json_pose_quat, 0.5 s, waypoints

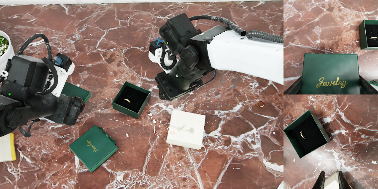R 313 -80 74, 17 29 -94, 53 -83 -17, 23. L 294 175 78, 57 -27 -77, -43 -90 0, 84. Camera -119 -12 727, 55 0 -83, -1 -100 0
{"right": {"position": [0.313, -0.080, 0.074], "rotation": [0.120, -0.950, -0.261, -0.121], "gripper": 0.023}, "left": {"position": [0.294, 0.175, 0.078], "rotation": [0.075, 0.919, -0.207, 0.328], "gripper": 0.084}}

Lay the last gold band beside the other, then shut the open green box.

{"right": {"position": [0.315, 0.009, 0.074], "rotation": [0.045, -0.863, -0.496, -0.080], "gripper": 0.024}, "left": {"gripper": 0.082}}
